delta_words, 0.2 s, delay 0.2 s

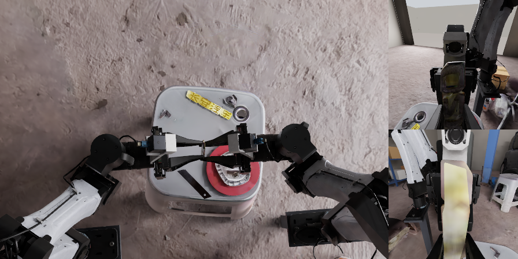R 23 880 125, -100 1 -6, -6 1 100, 27. L 7 854 124, 100 2 8, 9 -2 -100, 26. Camera 1065, 0 98 19, 100 0 0

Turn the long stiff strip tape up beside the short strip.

R down 1 near 1 ccw 1 close 5 L away 1 tipaway 0 open 28
